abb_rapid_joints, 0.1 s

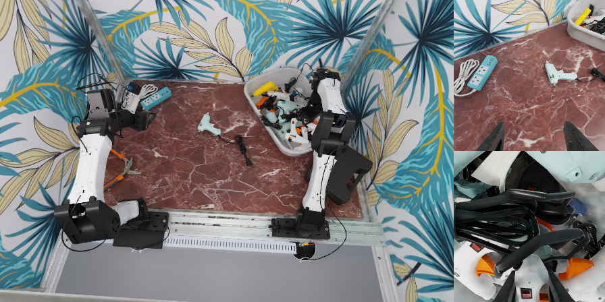R joints -6 133 124 -81 1 -50, 449 -353 91, -3 -1 -100, 70 -71 -1, 30. L joints 11 64 62 -40 29 23, 326 282 273, 73 -36 -59, -44 -90 1, 57. Camera -188 -31 951, 48 2 -88, 5 -100 0
T_ROB_R: MoveAbsJ [-5.8,133.3,123.6,-80.7,0.9,-50.2], vmax, fine, tool0;
T_ROB_R: g_MoveTo 30.3;
T_ROB_L: MoveAbsJ [11.1,63.5,62.3,-40.2,29.5,23.0], vmax, fine, tool0;
T_ROB_L: g_MoveTo 57.4;

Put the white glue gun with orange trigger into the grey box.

T_ROB_R: MoveAbsJ [-5.8,132.9,122.6,-79.6,0.3,-50.3], vmax, fine, tool0;
T_ROB_R: g_MoveTo 55.0;
T_ROB_L: g_MoveTo 57.8;
